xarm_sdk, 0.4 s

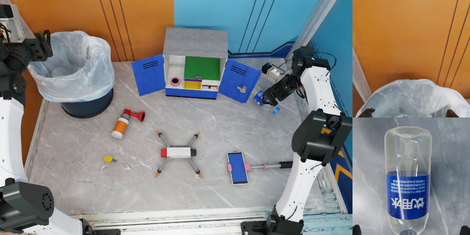R 494 -402 85, 23 14 -96, 59 -81 2, 93. L 532 394 404, 98 -2 -21, -2 -100 0, 70. Camera 2 18 860, 47 -3 -88, -5 -100 0
right.set_servo_cartesian([494.2, -401.7, 85.4, 179.0, -15.6, 36.1])
right.set_gripper_position(850)
left.set_servo_cartesian([532.1, 394.2, 404.2, -178.8, -77.8, -2.5])
left.set_gripper_position(637)

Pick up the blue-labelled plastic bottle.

right.set_servo_cartesian([498.3, -394.7, 50.9, 179.1, -15.9, 36.4])
left.set_gripper_position(639)
